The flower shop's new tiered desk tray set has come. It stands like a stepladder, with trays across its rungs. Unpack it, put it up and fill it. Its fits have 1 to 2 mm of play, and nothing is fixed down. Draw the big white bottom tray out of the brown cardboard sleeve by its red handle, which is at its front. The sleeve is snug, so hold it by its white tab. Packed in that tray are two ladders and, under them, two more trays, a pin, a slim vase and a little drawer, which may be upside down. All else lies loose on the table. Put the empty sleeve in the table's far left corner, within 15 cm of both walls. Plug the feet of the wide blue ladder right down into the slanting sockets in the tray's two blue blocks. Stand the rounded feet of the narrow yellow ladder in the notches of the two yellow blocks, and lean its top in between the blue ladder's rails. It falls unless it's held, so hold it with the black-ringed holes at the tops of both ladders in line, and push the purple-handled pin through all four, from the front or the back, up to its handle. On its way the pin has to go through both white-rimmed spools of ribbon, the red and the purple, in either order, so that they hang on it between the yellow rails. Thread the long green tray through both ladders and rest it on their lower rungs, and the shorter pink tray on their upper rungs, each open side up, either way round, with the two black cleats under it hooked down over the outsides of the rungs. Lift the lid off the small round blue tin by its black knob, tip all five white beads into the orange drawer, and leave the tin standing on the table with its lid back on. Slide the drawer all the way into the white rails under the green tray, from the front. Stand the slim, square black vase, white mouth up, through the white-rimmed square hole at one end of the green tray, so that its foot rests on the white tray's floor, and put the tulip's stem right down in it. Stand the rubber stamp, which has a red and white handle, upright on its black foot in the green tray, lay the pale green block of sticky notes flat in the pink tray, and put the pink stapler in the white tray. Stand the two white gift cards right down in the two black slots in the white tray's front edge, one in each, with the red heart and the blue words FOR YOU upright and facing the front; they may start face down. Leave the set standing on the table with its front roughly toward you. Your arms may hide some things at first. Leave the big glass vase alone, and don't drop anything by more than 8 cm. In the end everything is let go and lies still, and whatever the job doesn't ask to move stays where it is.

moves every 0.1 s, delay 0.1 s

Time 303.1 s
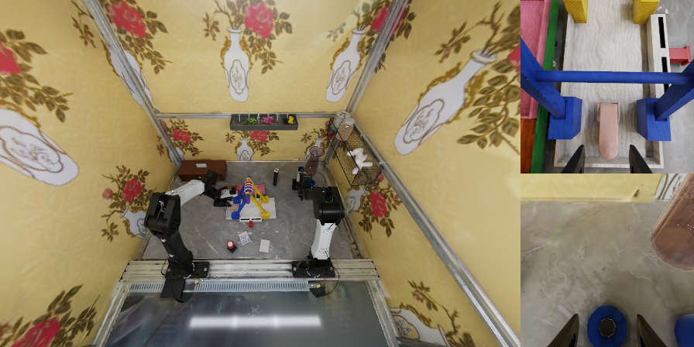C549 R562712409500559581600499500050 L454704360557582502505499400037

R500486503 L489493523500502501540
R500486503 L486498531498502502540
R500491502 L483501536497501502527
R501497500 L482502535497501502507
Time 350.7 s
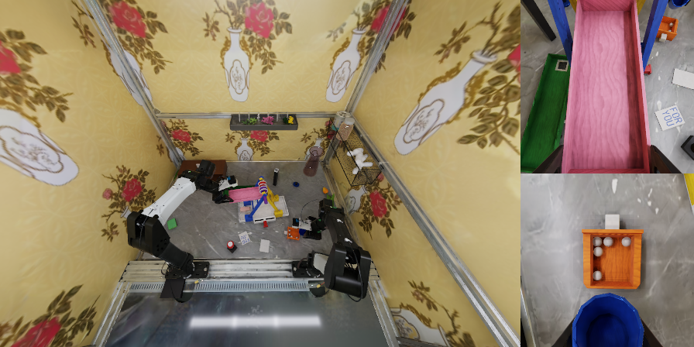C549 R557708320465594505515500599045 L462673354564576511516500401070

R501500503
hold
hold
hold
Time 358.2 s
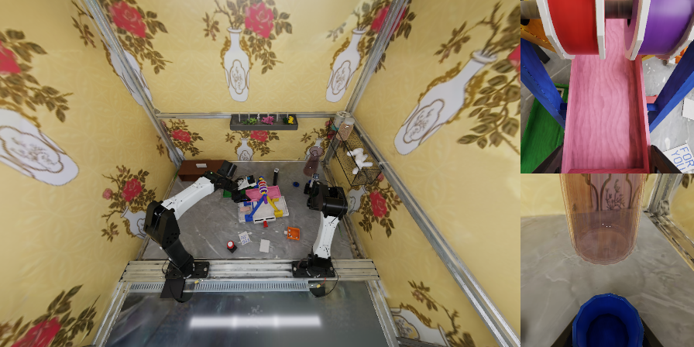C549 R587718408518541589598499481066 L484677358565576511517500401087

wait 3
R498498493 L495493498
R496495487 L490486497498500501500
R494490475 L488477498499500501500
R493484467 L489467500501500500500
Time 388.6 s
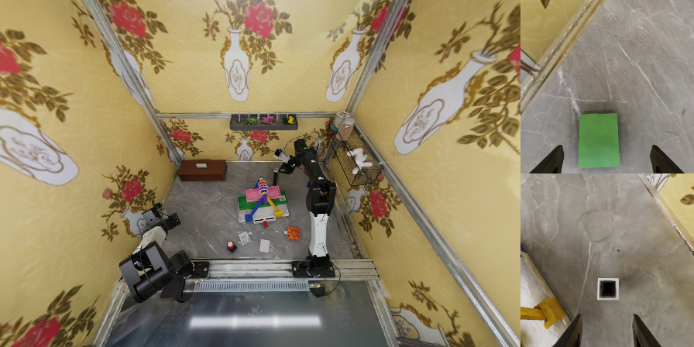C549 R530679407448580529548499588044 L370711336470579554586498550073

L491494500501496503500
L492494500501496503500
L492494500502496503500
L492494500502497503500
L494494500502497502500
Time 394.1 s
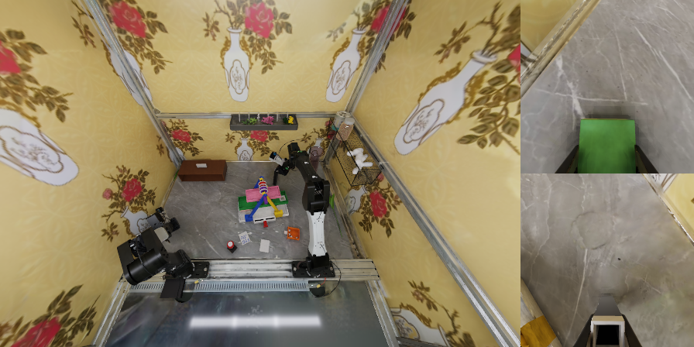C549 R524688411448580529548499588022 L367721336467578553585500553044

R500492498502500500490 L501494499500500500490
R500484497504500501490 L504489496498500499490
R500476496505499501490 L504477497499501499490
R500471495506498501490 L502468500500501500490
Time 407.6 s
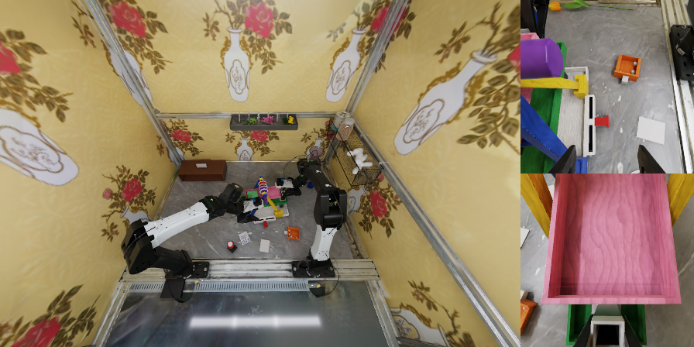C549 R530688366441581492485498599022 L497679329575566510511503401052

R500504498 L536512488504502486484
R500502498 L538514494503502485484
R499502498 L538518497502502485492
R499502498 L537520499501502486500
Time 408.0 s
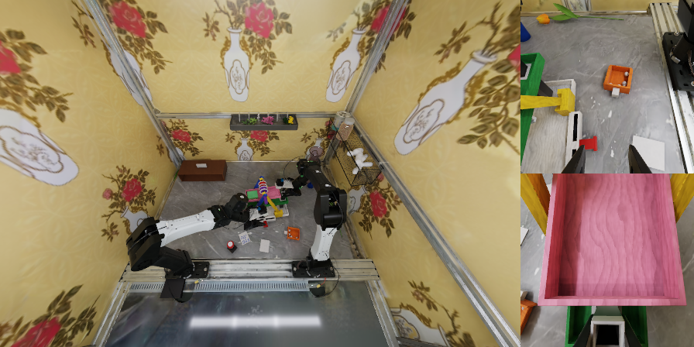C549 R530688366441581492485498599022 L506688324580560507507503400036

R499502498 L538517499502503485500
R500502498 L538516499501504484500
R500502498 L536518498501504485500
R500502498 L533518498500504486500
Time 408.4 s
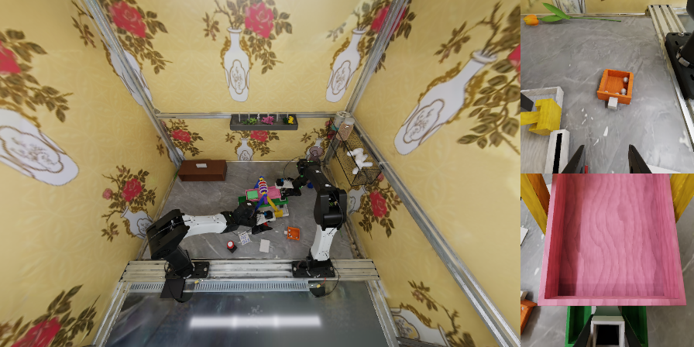C549 R530688366441581492485499599022 L515700324584554505505502400036

R500502498 L530516497500504488500
R499502498 L523508497500504489500
R499502498 L521503497500503490500
R499502498 L520500498501503490500
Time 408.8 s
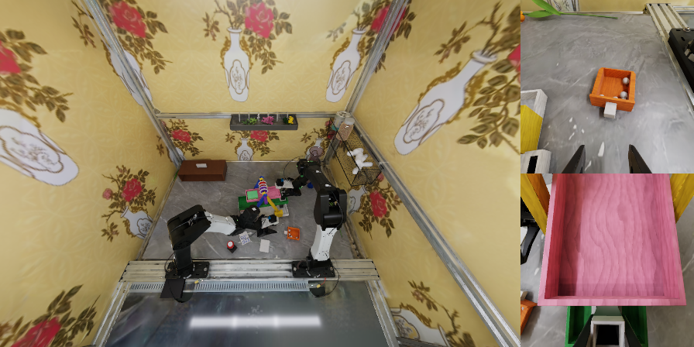C549 R530688366441581492485499599022 L520709324587550502503500400036

R500502498 L519501498501503492500
R500502498 L517501498500503493500
R500502498 L515496498500502493500
R500502498 L514494498501502494500
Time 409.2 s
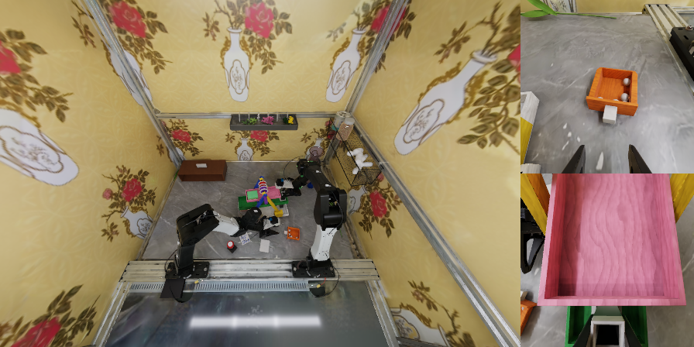C549 R530688366441581492485499599022 L523713324588547501501499400036

R500502498 L513496497501502495500
R499502498 L512498497500502495500
R499502498 L511501497500502496500
R500502498 L511502496500501496500
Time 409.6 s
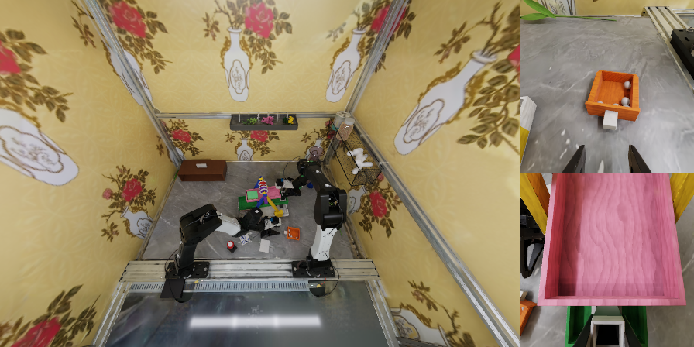C549 R530688366441581492485499599022 L525714324588547500501499400036

R500502498 L511498496500501496500
R500502498 L510495497500501496500
R499502498 L509493499500501496500
R500502498 L508493500500501496500
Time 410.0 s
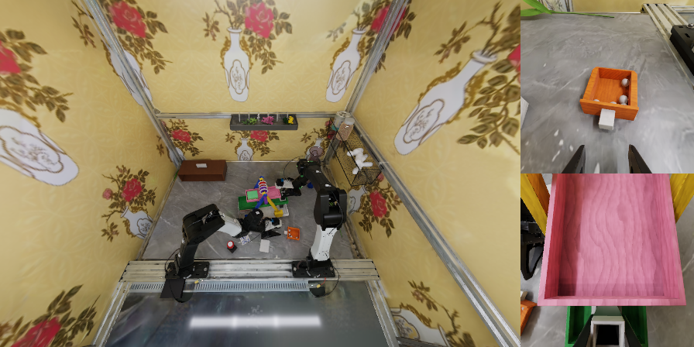C549 R530688366441581492485499599022 L526715323589546500500499400036

R500502498 L507494499500501497500
R500502498 L506495499500501497500
R499502498 L505496498
R499502498 L504497498
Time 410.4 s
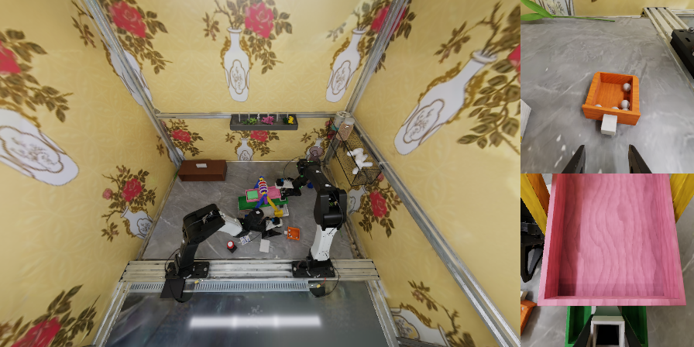C549 R530688366441581492485499599022 L527714324589545500500499400036

R499502498 L502498498
R500502498 L501498499
R500502498
R500502498
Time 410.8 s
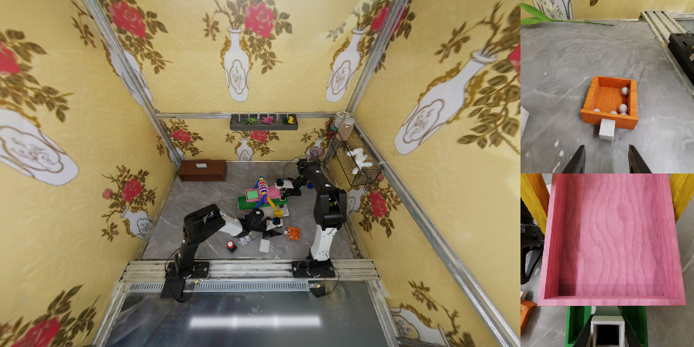C549 R530688366441581492485499599022 L527714323590544499499499400036

R500502498
R500502498499500501519 L505504500
R499502498499500501519 L510508501
R499502498499500501517 L514513501
R499498500 L515517501
R504489498499500501500 L513517501
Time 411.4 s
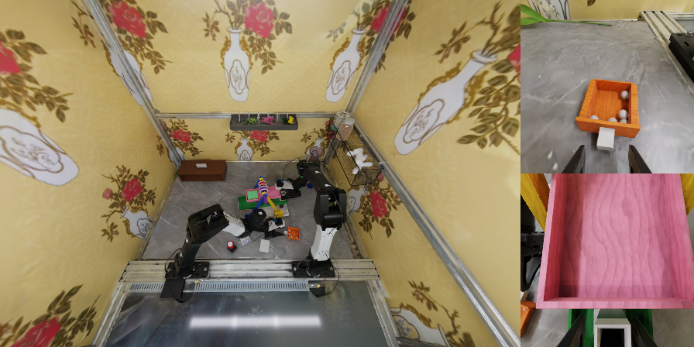C549 R530689365441581491485500599040 L531717323590544497498499400036

R509481496498499500500 L513515503
R515470497 L508509504
R520463500499500501500 L504504505
R519465500499500500500 L500501505
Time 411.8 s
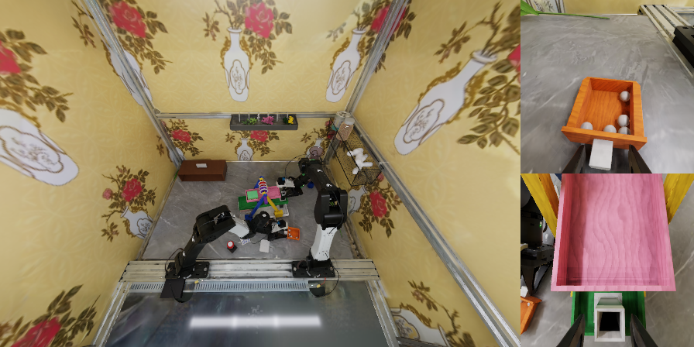C549 R533683367441581493486498599040 L535720322590544497497498400036

R516470498499500500500 L500501504
R509481494 L500501503
R505490492497499500500 L499501502
R503495493497499500500 L499502501
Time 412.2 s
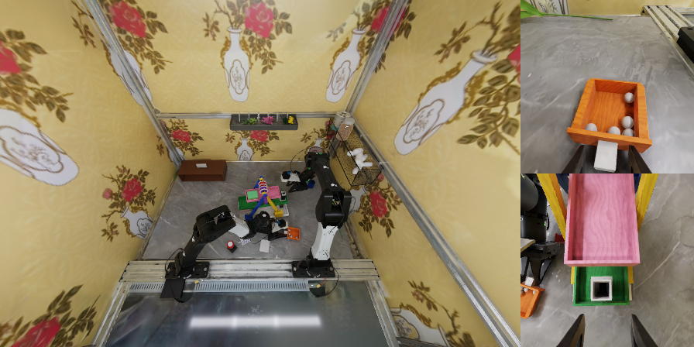C549 R537676368441581494486497599040 L535720323590544499499499400036

R502496495
R507499498499503498500
R512501501500507496500
R520504500500513494500
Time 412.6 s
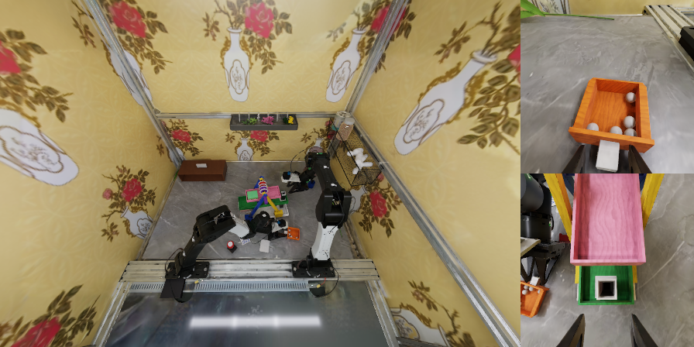C549 R538677368442581493488499599040 L535720323590544499499499400036

R525506499500518492500
R529504498502522490500
R532502499504524489500
R533503500504525489500
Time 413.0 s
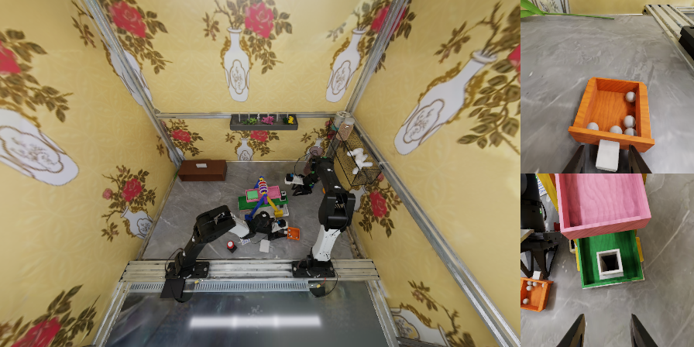C549 R546682365448586500506504600040 L535720323590544499499499400036

R534505502504526488500
R534506503504526488500
R534506503504526488500
R535505503505526488500
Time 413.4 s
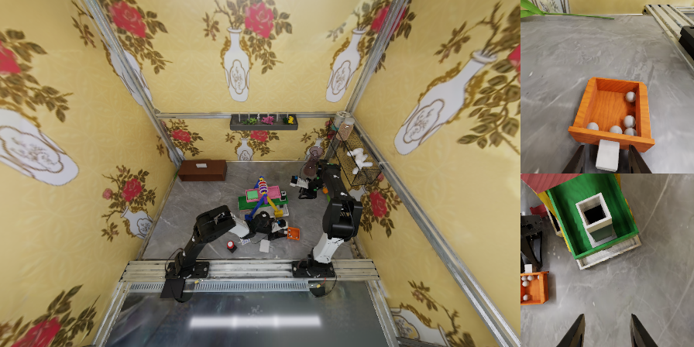C549 R558686363461591511533503594040 L535720323590544499499499400036

R536505503505527487500
R537505503505527487500
R537505503505527487500
R538505503505527487500
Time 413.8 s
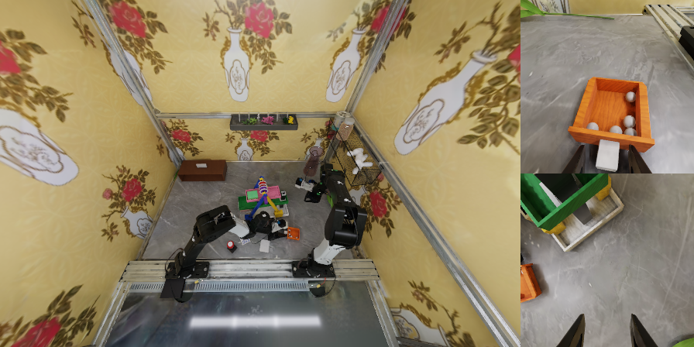C549 R566690361474595517553499585040 L535720323590544499499499400036

R538505503505527487500
R538504503505527487480
R538504503506527487480
R538503503506527486490
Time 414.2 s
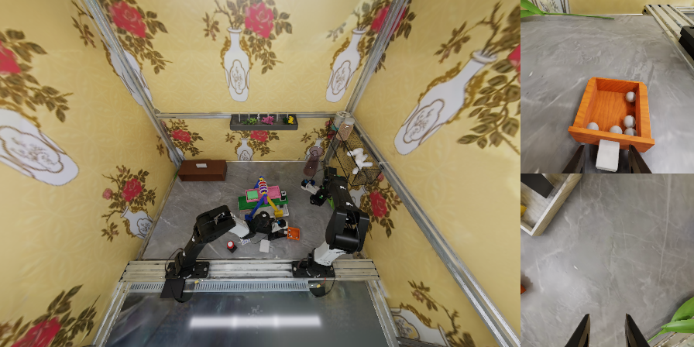C549 R576695359489598519572494570021 L535720323590544499499499400036

R539503503506527486500
R539502503506527486500
R540502503506527486500
R540502502506527486500
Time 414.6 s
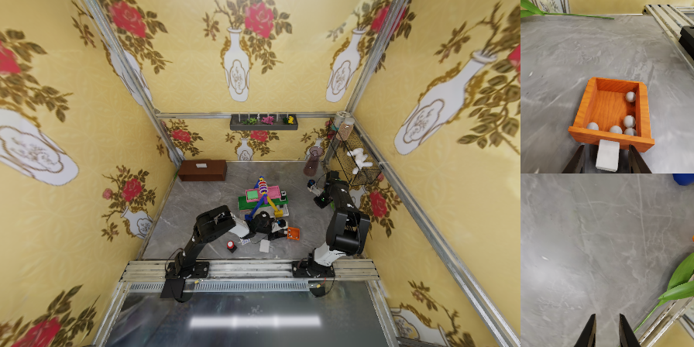C549 R587699356508598519586484548021 L535720323590544499499499400036

R540502502506527485500
R539503502506526486500
R535503502505524487500
R530503503505520489500
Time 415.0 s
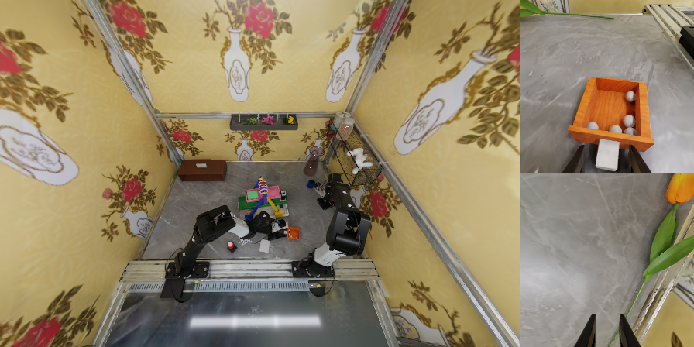C549 R596701355521596517592475530021 L535721323590544499499499400036

R526503503504517490500
R522502502504514491500
R520502502504512492500
R518501502504511493500
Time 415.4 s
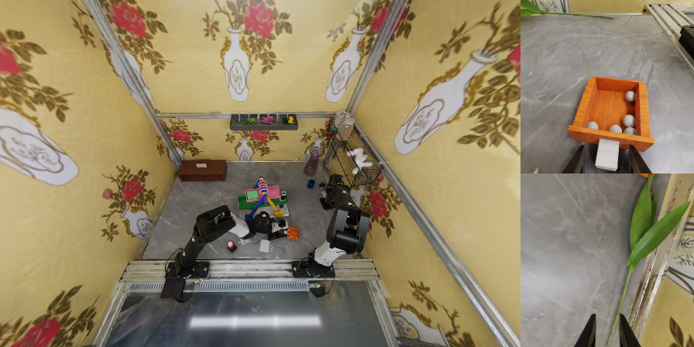C549 R601703354530595513593468517021 L535721323590544499499499400036

R516501503503509494500
R516501503503509494500
R515501503503509494500
R515499503504508494500
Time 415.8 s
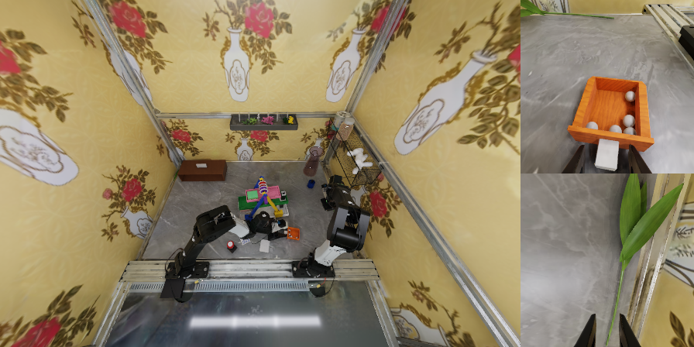C549 R603705353532594510593466512021 L535721323590544499499499400036

R512498503504506495500
R510497504504504496500
R508497504503503496500
R507497504503503497500
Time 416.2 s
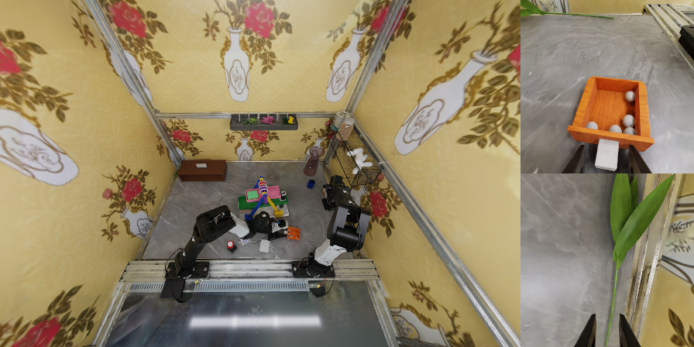C549 R605705353534594510593465509021 L535721323590544499499499400036

R507497504503503497500
R507497504503502497500
R506497504503502497500
R504497503502501498500
R502498502
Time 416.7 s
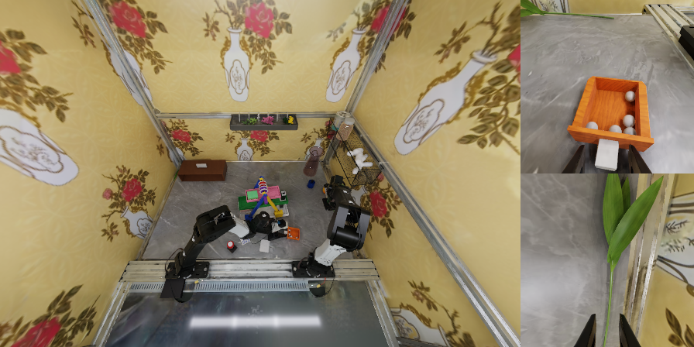C549 R606705354536593511593463506021 L535721323590544499499499400036

hold
hold
hold
R504506503502499499500 L500500500500501500464
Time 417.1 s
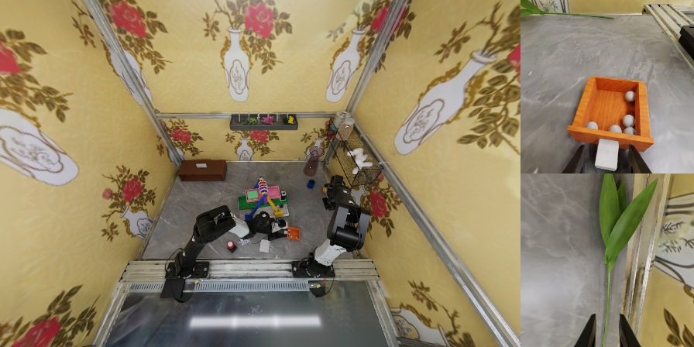C549 R606704354537592511592462506021 L535721323590544499499499400026

R507512507 L500500500500501500464
R510521507 L501500500500501500484
R511526508501497499500 L501500499500501500484
R511529506500497500500 L500492499501500498484
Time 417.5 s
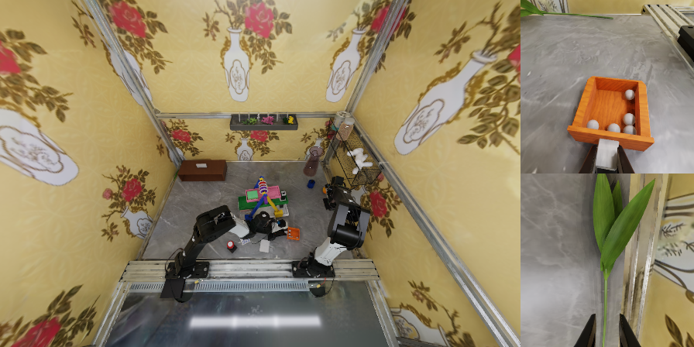C549 R610711355538592512592462504021 L535721323590544498499499400017

R511529506500496500500 L500484500502500497490
R510526507501496500500 L500474501503499496490
R507525505500496501500 L500464503503498495490
R503516505501496501500 L500460506503495495490
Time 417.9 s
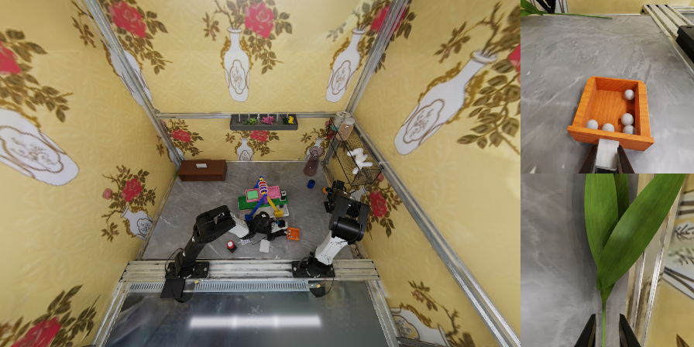C549 R613718355538592511592461505021 L534720322590544498499499400017

R500509505501497501500 L501459509503491494490
R498504505501497502500 L497469509502485496490
R497503504501497502500 L494478508501479498490
R496503503500497502500 L492480506500475498490
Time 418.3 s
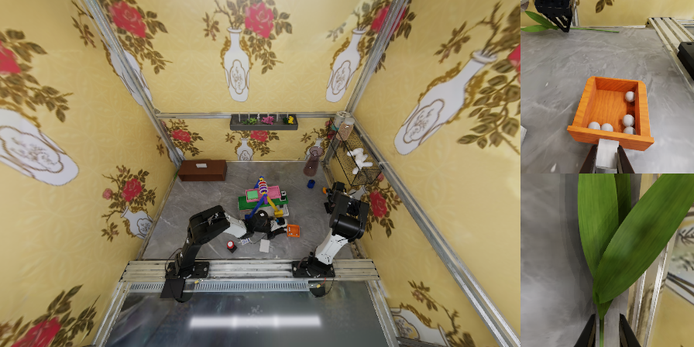C549 R614720356539591512592460505021 L532714323590543507507501400017

R496503502500497502500 L491476508501472496490
R496503502500498502500 L490473512501469495490
R497503501 L489472515501467494490
R498502500 L487472515501466494490
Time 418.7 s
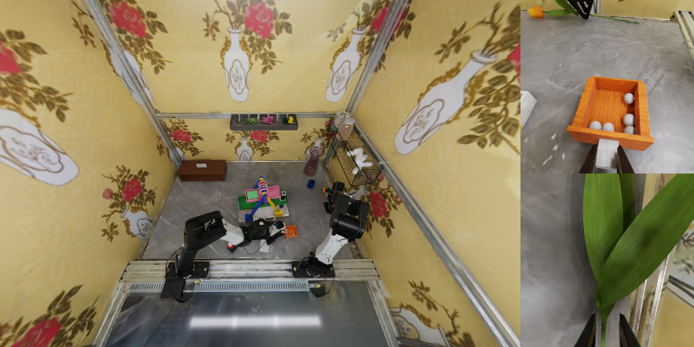C549 R613720356538592512592461507021 L529714321585546526529501404017

L485474514501466494490
L483475514501466494490
L481478513501466496490
L479481513500465497490
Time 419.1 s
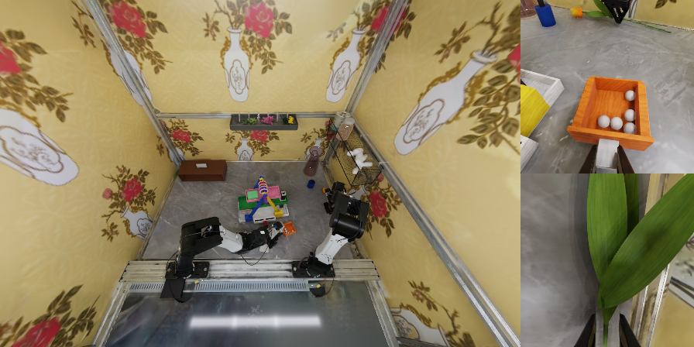C549 R613720356537592513592462507021 L526711322575545548554501416017

L478482512500465497490
L478481512500465497490
L479478512501465496490
L478476511502465496490
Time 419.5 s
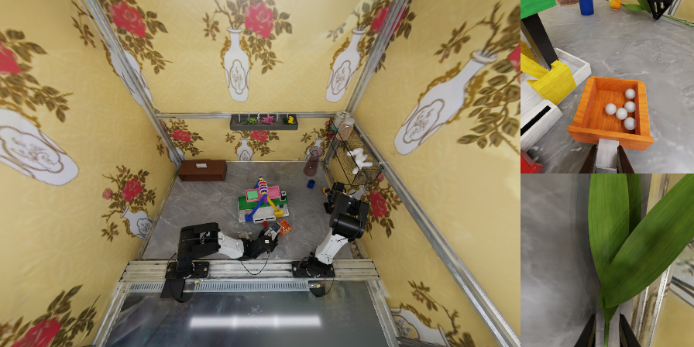C549 R613720356537592512592462507021 L522712322558547566574502433017

L476477510502465496490
L474478508502465498490
L471480507502466499490
L469483506503466500490
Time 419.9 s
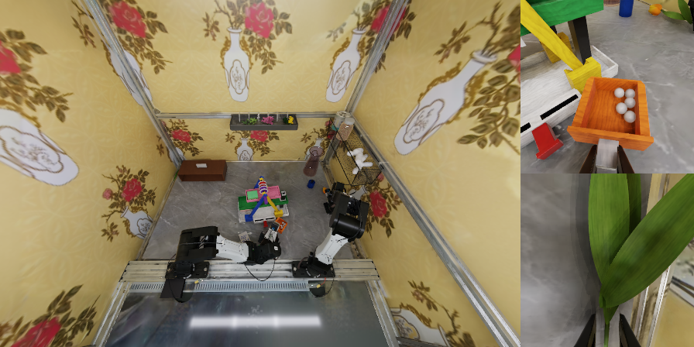C549 R613720356537592512592462507021 L519708322539547579590499456017

L467488505503466502490
L466491505504466504490
L464491504504467505490
L465487503506469505490
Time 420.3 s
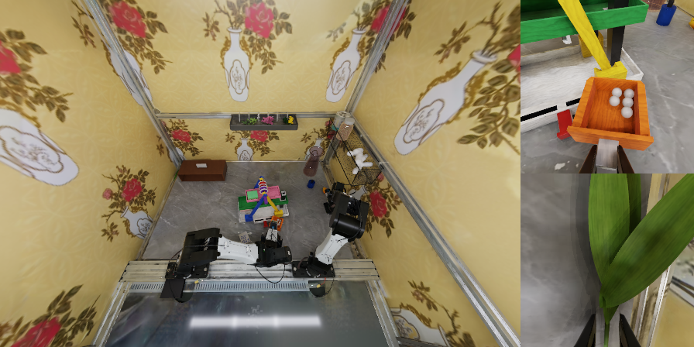C549 R613720356537592512592462507021 L516706322512550586599496488017

L467483502507471505490
L472481505508476505490
L475481508508481505490
L476482514508487506490
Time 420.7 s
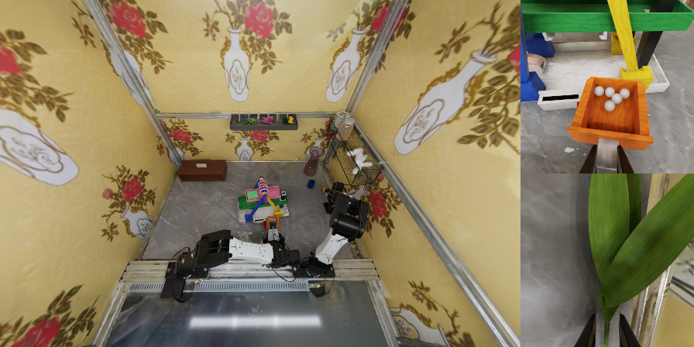C549 R613720356537592512592462507021 L514705322495551586599494509017

L479483517508492506490
L483484518508495506490
L486484518508497505490
L487485516508498506490
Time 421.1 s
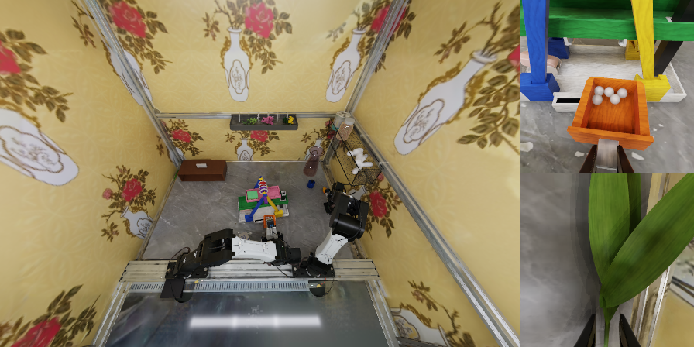C549 R613720356537592512592462507021 L511705325489550586599495515017

L488485515507499506490
L488484515507499506490
L488484515507499506490
L489483512507500505490
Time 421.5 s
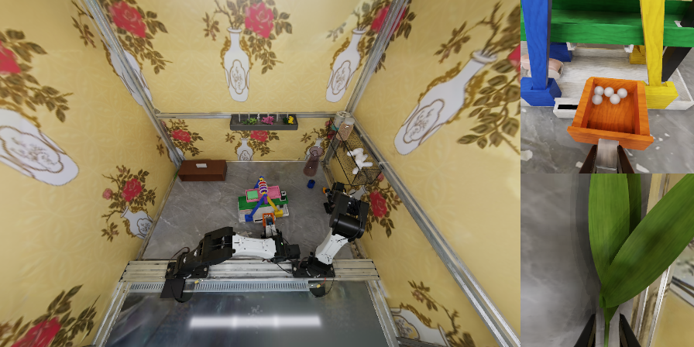C549 R613720356537592512592462507021 L510705328488550586598495517017

L490482509507500505490
L491481507507501505490
L493479507507500504490
L493479507507500504490
